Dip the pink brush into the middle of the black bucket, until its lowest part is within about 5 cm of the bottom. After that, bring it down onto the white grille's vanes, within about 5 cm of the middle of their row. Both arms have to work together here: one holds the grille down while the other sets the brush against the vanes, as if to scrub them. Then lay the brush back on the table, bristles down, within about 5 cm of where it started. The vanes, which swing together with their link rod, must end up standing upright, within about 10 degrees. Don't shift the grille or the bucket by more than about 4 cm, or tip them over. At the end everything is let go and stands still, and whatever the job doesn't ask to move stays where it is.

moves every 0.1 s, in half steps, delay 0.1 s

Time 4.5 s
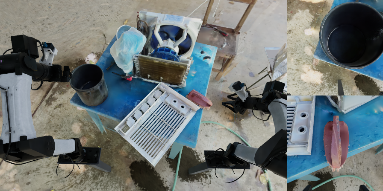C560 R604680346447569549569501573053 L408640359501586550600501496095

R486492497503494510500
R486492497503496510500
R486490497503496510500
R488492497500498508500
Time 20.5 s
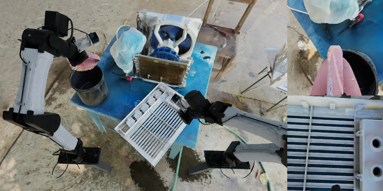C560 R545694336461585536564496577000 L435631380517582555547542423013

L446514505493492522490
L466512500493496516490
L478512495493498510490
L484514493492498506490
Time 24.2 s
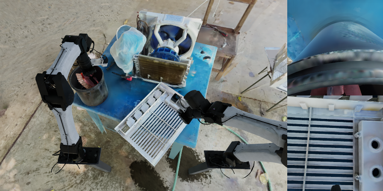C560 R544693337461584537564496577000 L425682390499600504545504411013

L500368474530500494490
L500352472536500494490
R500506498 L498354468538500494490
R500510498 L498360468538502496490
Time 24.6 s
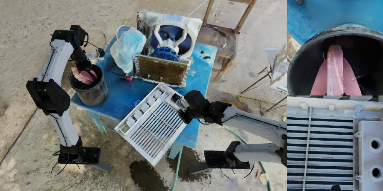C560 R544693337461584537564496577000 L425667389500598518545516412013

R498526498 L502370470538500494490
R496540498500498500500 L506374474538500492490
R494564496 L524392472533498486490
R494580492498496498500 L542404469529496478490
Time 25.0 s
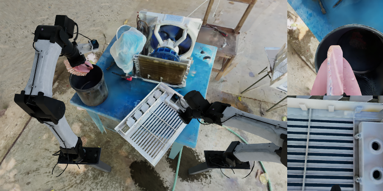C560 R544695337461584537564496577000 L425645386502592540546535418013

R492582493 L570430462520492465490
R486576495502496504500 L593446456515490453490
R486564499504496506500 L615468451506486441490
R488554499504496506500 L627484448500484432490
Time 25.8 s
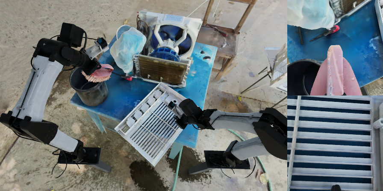C560 R543714337461585536563496577000 L452640370534583545566513426013

R500524492 L630510466501478422490
R501524490 L629516474501480424490
R505522488 L623528480503480426490
R507522486 L617534487506480428490
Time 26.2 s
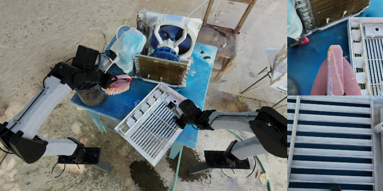C560 R542714338460583538563496577000 L470651360552573544573489433013

R509522483496498496500 L613540487507482427490
R509522483496498496500 L610536491509480427490
R509522483496498496500 L600528498514480429490
R507518486496498494500 L594518500518478429490
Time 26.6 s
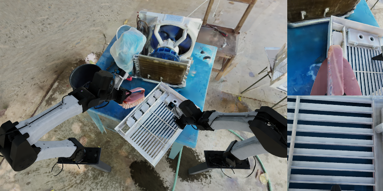C560 R542715338459583538563496577000 L485671352565562544573468439013

R509518487494498494500 L579510507522478435490
R511518485494498494500 L565512508524478438490
R511518485494498494500 L545502513527480446490
R509518485494498494500 L533492516529482450490
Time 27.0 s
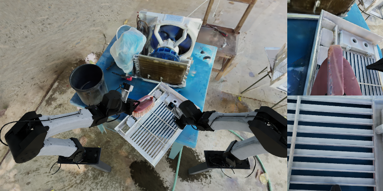C560 R541715338458582539563495578000 L494686349571548551570455444013

R509518485494498494500 L523496509524488460490
R511518485494498494500 L516504503518492469490
R511518485494498494500 L508508500513494477490
R511518485494498492500 L504516500507496486490
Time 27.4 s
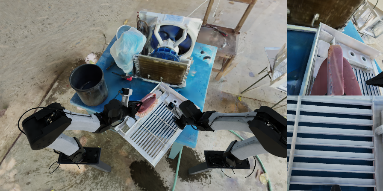C560 R541715338458582539563495578000 L497690350574531560566451443013

R511518485492498493500 L502518498503498492490
R511518485492498493500 L500524496
R511518485492498493500 L498524494
R511518485492498493500 L496526492
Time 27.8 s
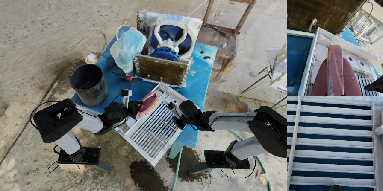C560 R541715338458582539563495578000 L498690351575524561564449442013

R511518485492498493500 L496526492
R511518485492498493500 L496526492494498504490
R511518485492498493500 L495526490494498504490
R511518485492498493500 L493526490494500506490
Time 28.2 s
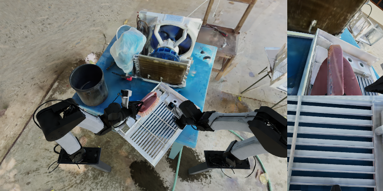C560 R541715338458582539563495578000 L498691351576522562563449442013

R511518485492498493500 L493524490494500506490
R511518485492498493500 L494524492494500506490
R511518485492498493500 L494526492494500506490
R511518485492498493500 L496524492494500506490
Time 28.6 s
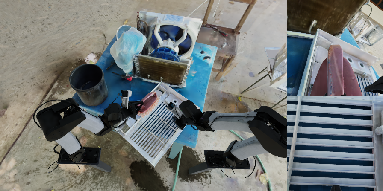C560 R541715338458582539563495578000 L498691351575522562563449442013

R511518485492498493500 L496524492494500506490
R511518485492498493500 L496524492494500506490
R511518485492498493500 L496522494494500506490
R511518485492498493500 L496522494494500506490
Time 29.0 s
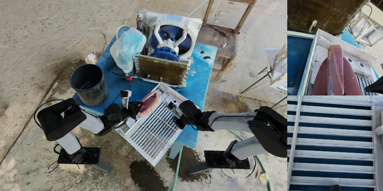C560 R541715338458582539563495578000 L498691351575522562563449442013

R511518485492498493500 L498522494494502506490
R511518485492498493500 L498520494494502506490
R511518485492498493500 L498520494494502506490
R513520485492498493500 L498516496494500504490
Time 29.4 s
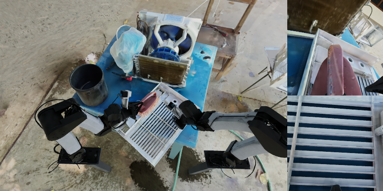C560 R541715338458582539563495578000 L498691351575522563563448442013

R513520485492498493500 L498516496496500504490
R513520483492498493500 L498514496
R513520483492498493500 L498512496
R513520483492498493500 L498512496496502504490
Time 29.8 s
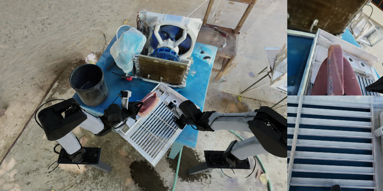C560 R541715338458581540563495578000 L497691351575522563563448443013

R515520483492498493500 L498512496
R513520483492498493500 L498512496
R515520483492498493500 L498512496
R515520483492498493500 L498506498
R513520483492498493500 L498502498
R515522483491498491500 L498486498496502504490
R513520483492498493500 L500472498496502504490
R513520483492498493500 L500450500496502504490
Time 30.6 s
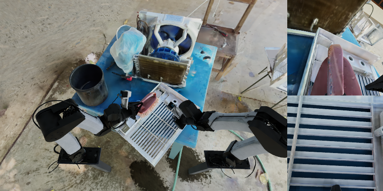C560 R541714338457581540563495578000 L497691350575524562564449443013

R515520483492498493500 L504428506
R515516483491498491500 L507404510500502498490
R515510481491498491500 L511384513504502494490
R517494481492498493500 L521370511507508492490
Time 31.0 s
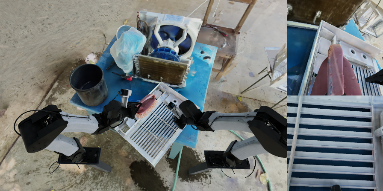C560 R541714338457581540563495578000 L496690349573534560568450446013

R519476481492496493500 L531358510515514487490
R525444480494490498500 L545354507523522487490
R527416484498484506500 L554350503533530484490
R531386486503474516500 L568350498543540481490
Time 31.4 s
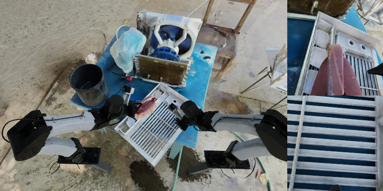C560 R544714335460584536561496579000 L496686347571547552570453446013

R535366488505464524500 L580350491553548481490
R537358482504450528514 L591350486559556478490
R537358476504438532509 L599354484563560478490
R530358470504428534519 L605358479565564478490
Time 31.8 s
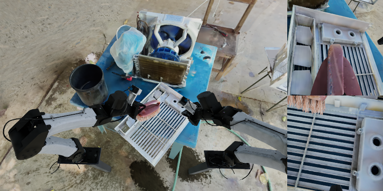C560 R552693336446577533551500586006 L502684341577553536559463428013

R522358465504420538511 L607358477565566478490
R510362465506420540522 L603358482565562474490
R502368466505422542515 L599360484562560472490
R496388464504432538523 L587364489558552470490
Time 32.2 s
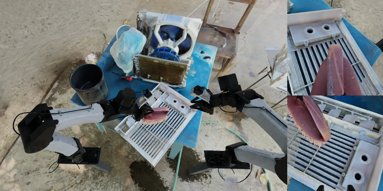C560 R558673338428567516524503597031 L512683334581556516534477409013

R494398464502442536516 L582368493552544469490
R494418462502458530510 L570370504546534465490
R496434466499470524500 L563372510542524463490
R498452468499482518500 L553374519538516460490
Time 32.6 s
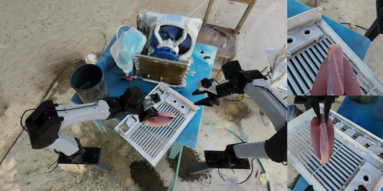C560 R558662338418557497498502600051 L518682330581559504515486402013

R499462476499490514500 L552372523533510458490
R499468482499496512500 L552370527531508456490
R499470488499498510500 L554368529531506454490
R500470492499500510500 L554366531531504452490
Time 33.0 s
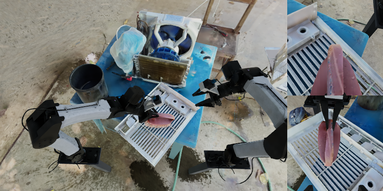C560 R557660336417555492492502600051 L517683329579561502511488401013

R500470492499500510500 L554366531529504452490
R500474494499500508500 L550374529529504454490
R498482494 L542390525525502458490
R500490496 L531414518522502467490
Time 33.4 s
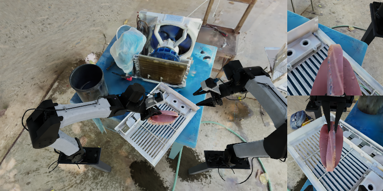C560 R557657335415552491491502600051 L521676330584555503509492401013

L523432515516500473490
L521446513515500477490
L517458513511500481490
L513470509509498485490
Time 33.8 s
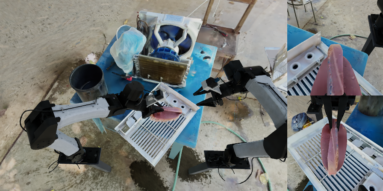C560 R557656335414551491491503600051 L523670331588548505507496400013

L508478507505498490490
L506486504504498494490
L502496504
hold
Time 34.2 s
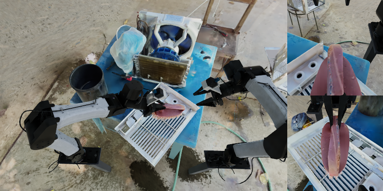C560 R557656335414551491491503600051 L525666332590542506507499400013

L498506504
L496506502
L498506502
L498506500
L498506500
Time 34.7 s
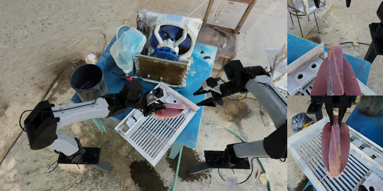C560 R557656335414551491491503600051 L525666332591542507507500400013

L498506500
L498506500
L498506498
R494506500 L498506498
R488510501502500498500 L498506498
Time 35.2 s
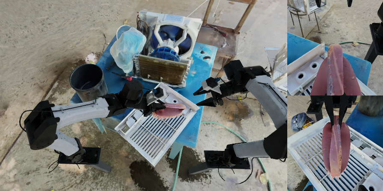C560 R557656335414551491491503600051 L525666332591542507508500400013

R472522498502502496500 L498506500
R458536495500502492500 L498506498
R441554494497504490500 L498506498
R436560502497506488500 L498506498
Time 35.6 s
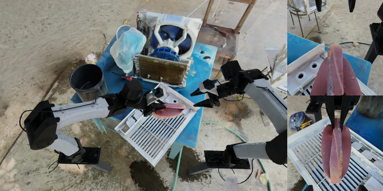C560 R553658333415552492490499599051 L525666332591542507508500400013

R438560510497510490500 L498506498
R441556516500512492500 L498504498
R453544519502512494500 L498504498
R461536518502510496500 L498504500
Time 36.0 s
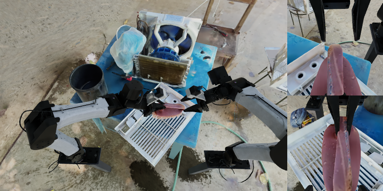C560 R543665331417555490489502599051 L525666332590542507508499400013

R473524518502508496500
R481524513500508496500
R489524509500506496500
R494526506498504496500
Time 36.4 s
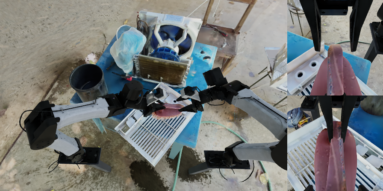C560 R539667333417555493492500600051 L525667332590543507508499400013

R496524504
R496522504
R496522502
R498522502
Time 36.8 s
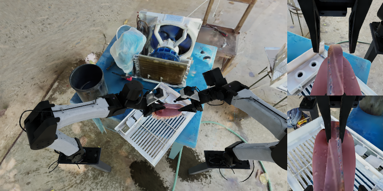C560 R539667333417555494493500600051 L525667332590543507508499400013

R498522502
R498516502
R498508500
hold
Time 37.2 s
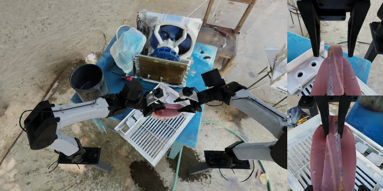C560 R539670334418556494493501600051 L525667332590543507508499400013

hold
hold
hold
R500500500500500500460
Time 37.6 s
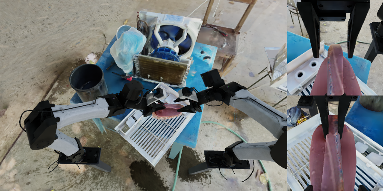C560 R539670334418557494493501600051 L525667332590543507508499400013

R500500500500500500460
R500500500500500500466
R502498502502500500479
R502498502502500500480
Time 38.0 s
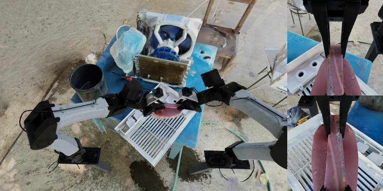C560 R539670333418557494493502600021 L524667333590543508509499400013

R502498502502500500480
R500498502502500500480
R500498500
R502500502
R502500502
R500498500
R500500500 L502500498500502500540
L502500498500502500540
L500500500500502500528
R498494498 L500502504
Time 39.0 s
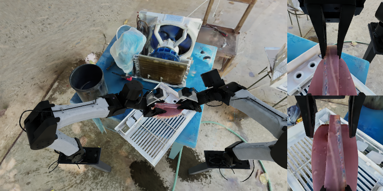C560 R539670334418558494494501600021 L525666332591542506507499400051

R498494498 L500502506
R498494498 L500502504
R498494498 L492498504
R498494498 L484494505
R506496500 L468490504502498504500
R512498499 L452488503502500506500
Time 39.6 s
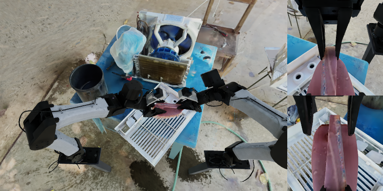C560 R539671334419558495494501600021 L524665331591541505506499400052

R530498506498504502490 L438498508503504516500
R549498511496510502490 L432512508503508524500
R575496521496522500490 L439532512506516538500
R594494526496528498490 L447534515511524543500
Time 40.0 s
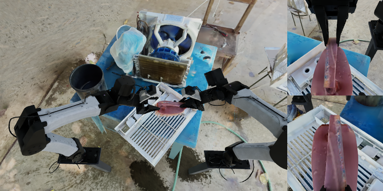C560 R544671337419558499499501600021 L516662334589545507505504400052

R611490539494538498490 L459542523515530551500
R619490549492546497490 L467568524516536561500
R624492556492552495490 L471592524516538569500
R624490560494554494490 L465600524517538573500
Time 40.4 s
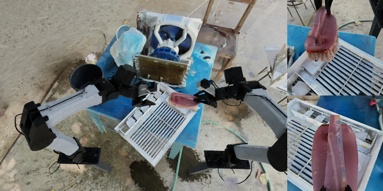C560 R563671346422560518524503597021 L513662340580560502491516402052

R620500563498554492490 L460594527519536573500
R616512565497554490490 L456588531521536573500
R596538560496546492490 L454586533521536575500
R578562555496542492490 L452586531521536575500
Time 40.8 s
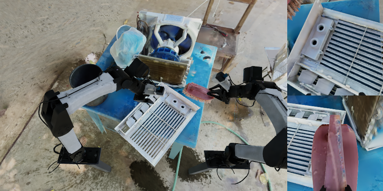C560 R582671355432562538551503586021 L513671347559580500469523408052

R551592543494534494490 L452586527519534577500
R532606534496530494490 L449586523515534577500
R514602531500522494490 L451582517509532574500
R504596532504518494490 L449578513502528570500
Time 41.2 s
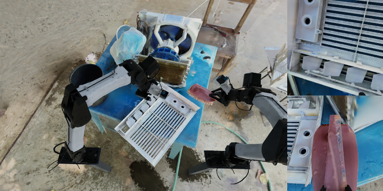C560 R589686358440566545564506577021 L511679354534594504448523418052

R498578532508514496490 L448570503496520562500
R496566530510512495490 L452562495491516555500
R502542530512510495490 L455550487487510545500
R504528530510508495490 L459542483484506537500
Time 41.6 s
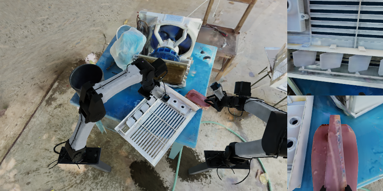C560 R588701359442567546567507574021 L510687358514599506436513424052

R506514526510506495490 L463534480486502529500
R505514518506506498490 L465528478488502525500
R505514510 L469526480489500521500
R502514506 L473524482489500519500
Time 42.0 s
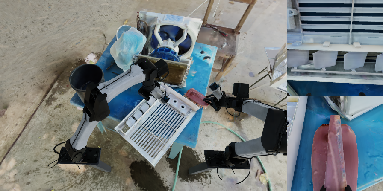C560 R588702361444565551568502573021 L508688358507600504435507425052

R504514504496504498490 L475524484491500517500
R504514502496504496490 L475524484491500517500
R502514502496504496490 L479522485491500515500
R502514502496504496490 L483520487493500512500
